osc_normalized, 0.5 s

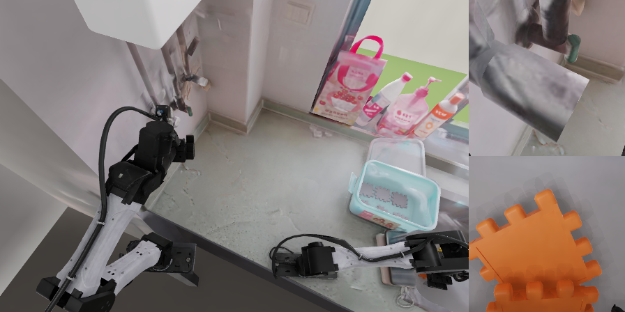R 28 -728 -176, -1 -2 -100, -99 14 1, 84. L 277 177 303, 84 0 -55, 0 -100 0, 92. Camera -139 -15 928, 50 2 -86, 4 -100 0

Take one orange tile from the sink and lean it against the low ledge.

[-0.001, -0.001, 0.000, -0.011, -0.005, -0.001, 0.03, 0.000, 0.000, 0.000, 0.000, 0.000, 0.000, -1.00]
